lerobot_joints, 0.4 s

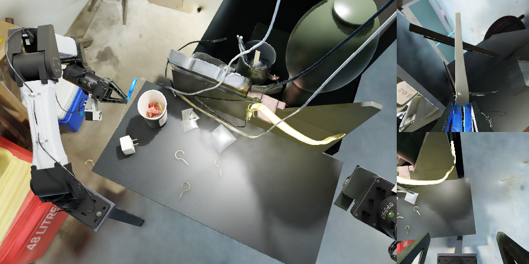R joints -13 76 97 -84 -7 -11, 271 -301 318, 46 1 -89, 0 -100 -1, 92. L joints 38 156 98 -85 55 -91, 322 339 -41, 13 -93 -35, 45 37 -81, 25. Camera 65 -83 807, 31 18 -93, 50 -87 0
{"right_j1.pos": -12.6, "right_j2.pos": 76.2, "right_j3.pos": 97.2, "right_j4.pos": -84.2, "right_j5.pos": -6.7, "right_j6.pos": -10.7, "right_grip.pos": 100, "left_j1.pos": 38.2, "left_j2.pos": 156.3, "left_j3.pos": 97.7, "left_j4.pos": -84.8, "left_j5.pos": 54.5, "left_j6.pos": -91.3, "left_grip.pos": 27}

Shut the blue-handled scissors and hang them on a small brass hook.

{"right_j1.pos": -12.6, "right_j2.pos": 76.2, "right_j3.pos": 97.2, "right_j4.pos": -84.2, "right_j5.pos": -6.7, "right_j6.pos": -10.7, "right_grip.pos": 100, "left_j1.pos": 38.1, "left_j2.pos": 157.3, "left_j3.pos": 98.2, "left_j4.pos": -84.5, "left_j5.pos": 54.4, "left_j6.pos": -91.1, "left_grip.pos": 15}
